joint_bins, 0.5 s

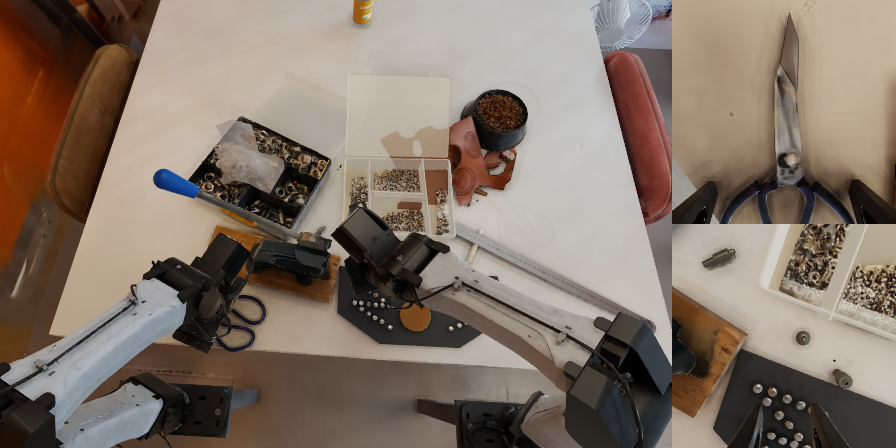R joints 50 102 71 -43 9 27, 265 -34 66, 29 11 -95, 37 -93 0, 35. L joints -25 77 36 -50 -7 -95, 172 255 14, 3 13 -99, 94 -35 -2, 94. Camera 58 25 779, 38 1 -93, 5 -100 1

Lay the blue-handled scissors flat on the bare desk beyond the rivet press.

128 128 128 128 128 128 92 127 129 129 128 127 127 198
